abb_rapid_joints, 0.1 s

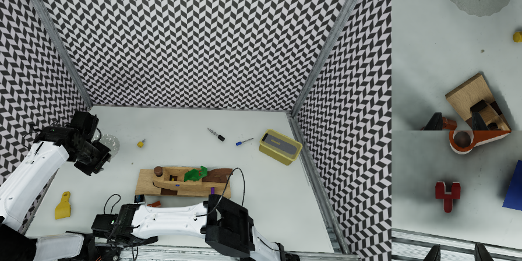R joints 85 124 101 -64 11 73, 68 117 56, 19 1 -98, 21 -98 3, 34. L joints -5 73 69 -70 0 -66, 259 284 178, 27 -2 -96, 84 -48 24, 30. Camera -110 -51 817, 65 2 -76, 4 -100 1
T_ROB_R: MoveAbsJ [84.9,124.0,100.9,-64.5,11.2,72.7], vmax, fine, tool0;
T_ROB_R: g_MoveTo 33.6;
T_ROB_L: MoveAbsJ [-4.8,72.9,68.9,-69.6,0.1,-65.5], vmax, fine, tool0;
T_ROB_L: g_MoveTo 29.8;

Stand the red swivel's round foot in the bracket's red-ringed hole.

T_ROB_R: MoveAbsJ [84.3,125.1,101.7,-62.1,14.1,73.9], vmax, fine, tool0;
T_ROB_R: g_MoveTo 34.1;
T_ROB_L: g_MoveTo 29.9;
